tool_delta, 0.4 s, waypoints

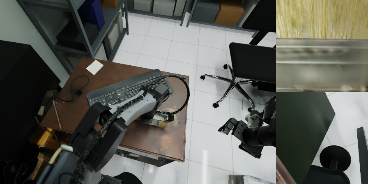R 365 572 117, -12 98 15, 75 19 -63, 93. L 46 683 228, 0 100 -2, -14 -2 -99, 23. Camera 705, 0 87 50, 100 0 0

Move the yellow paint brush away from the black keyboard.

R500500500500500500500 L498503435501501500477
